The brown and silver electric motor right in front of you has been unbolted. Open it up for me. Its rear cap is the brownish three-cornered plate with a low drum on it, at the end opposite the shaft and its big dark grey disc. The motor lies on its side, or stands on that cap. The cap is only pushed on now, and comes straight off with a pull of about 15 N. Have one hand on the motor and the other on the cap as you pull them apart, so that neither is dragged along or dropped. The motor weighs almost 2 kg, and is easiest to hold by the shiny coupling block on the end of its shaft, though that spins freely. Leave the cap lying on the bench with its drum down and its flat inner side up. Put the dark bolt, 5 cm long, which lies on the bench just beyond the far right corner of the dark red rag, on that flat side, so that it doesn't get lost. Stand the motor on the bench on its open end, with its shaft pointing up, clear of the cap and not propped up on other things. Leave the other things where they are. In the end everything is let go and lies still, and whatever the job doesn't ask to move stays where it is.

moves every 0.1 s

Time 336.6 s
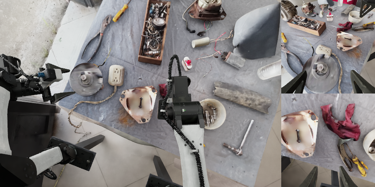C582 R529684256501600506600499496039 L446668282581553524529500404078

done
